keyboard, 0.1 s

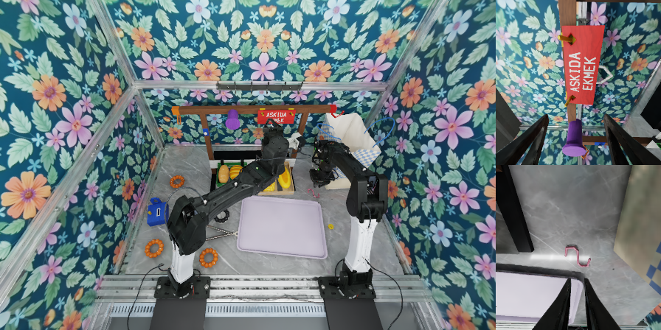R 343 825 543, 0 100 -1, 100 0 5, 21. L 85 502 576, -4 -2 100, 1 100 2, 74. Camera 901, 1 78 63, 100 -1 0

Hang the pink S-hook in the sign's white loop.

R> f2 x1 L> f2 w1
